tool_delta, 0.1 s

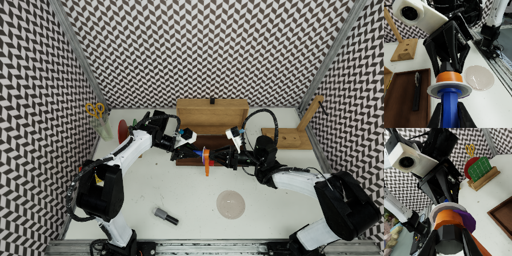R 70 663 409, -98 6 16, 17 58 80, 29. L 7 665 419, 92 37 -14, -17 4 -98, 21. Camera 879, -1 77 63, 100 2 0

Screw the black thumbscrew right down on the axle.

R499502500500499568471 L499500500500500500479
